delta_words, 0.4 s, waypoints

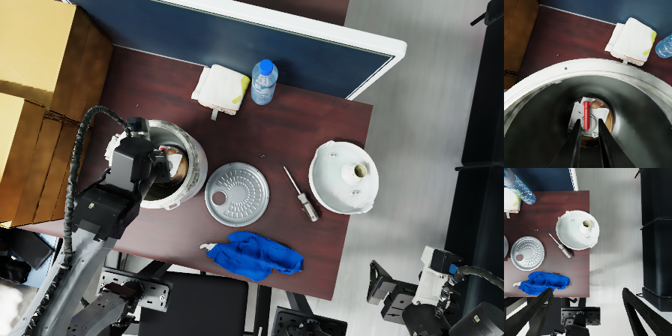R 282 531 -168, 9 89 45, 97 2 -23, 93. L -227 678 71, -1 87 50, 100 -1 4, 24. Camera 836, 1 100 5, 100 -1 0

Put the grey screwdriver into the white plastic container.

R right 0 L right 64 up 88 near 7 ccw 1 tipright 6 open 1
